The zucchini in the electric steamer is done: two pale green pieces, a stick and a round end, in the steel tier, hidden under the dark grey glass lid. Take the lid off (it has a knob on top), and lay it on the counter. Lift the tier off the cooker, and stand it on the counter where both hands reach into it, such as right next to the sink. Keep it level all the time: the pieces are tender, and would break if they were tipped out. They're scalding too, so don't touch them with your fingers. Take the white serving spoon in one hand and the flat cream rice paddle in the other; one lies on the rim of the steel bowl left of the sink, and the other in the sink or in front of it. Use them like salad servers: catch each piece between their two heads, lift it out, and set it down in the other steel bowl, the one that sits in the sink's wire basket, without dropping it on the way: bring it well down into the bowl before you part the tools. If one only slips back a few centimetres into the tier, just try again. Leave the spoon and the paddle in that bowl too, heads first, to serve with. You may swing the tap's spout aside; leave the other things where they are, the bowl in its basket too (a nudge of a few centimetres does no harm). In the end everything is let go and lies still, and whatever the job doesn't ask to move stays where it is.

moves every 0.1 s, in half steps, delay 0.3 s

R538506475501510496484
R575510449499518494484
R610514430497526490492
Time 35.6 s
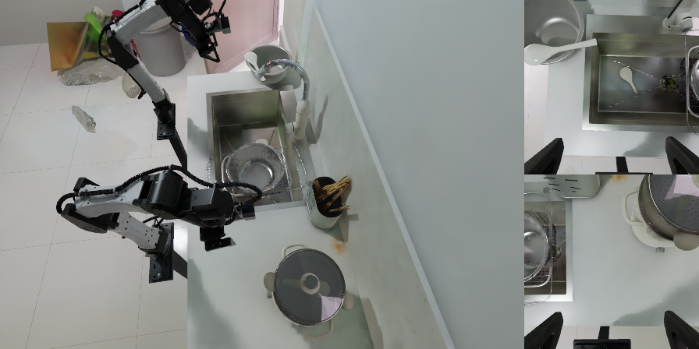C561 R480682312543590506513501401094 L458679490548587507514500401094

R630510420498530486500
R634498417497532479500
R632488415495532475500
R633488411493534475500
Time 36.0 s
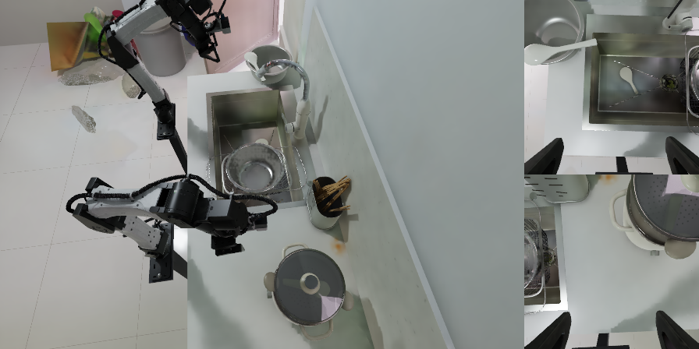C561 R489686306542591504506502400079 L458679490548587507514500401094

R633492411493536477500
R633494409495536479500
R631494408495536479500
R590490431494528483500
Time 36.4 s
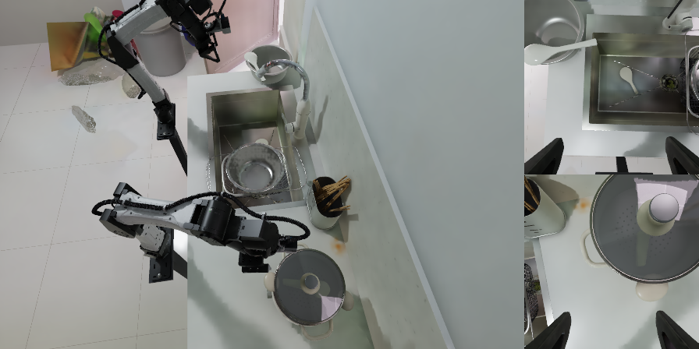C561 R508689294547588497492501400079 L458679490548587507514500401094

R548488456496520487500
R517482478497512492500
R512476483497508490500
R512476483497508492500
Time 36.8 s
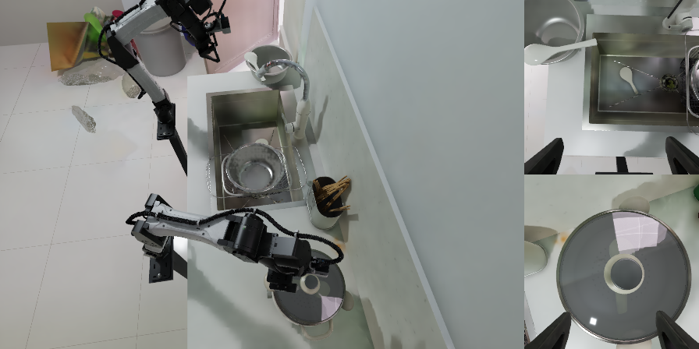C561 R525691284551586489479500402079 L458679490548587507514500401094

R512480485497508492500
R512484485497506494500
R507498491
R505502495
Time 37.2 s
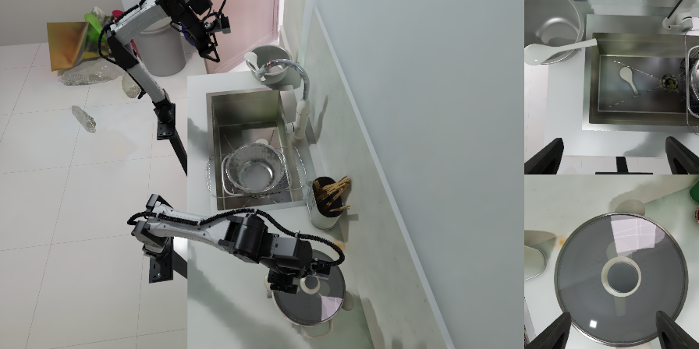C561 R526690283552585487476500403079 L458679490548587507514500401094

R504506497
R504504499
hold
hold
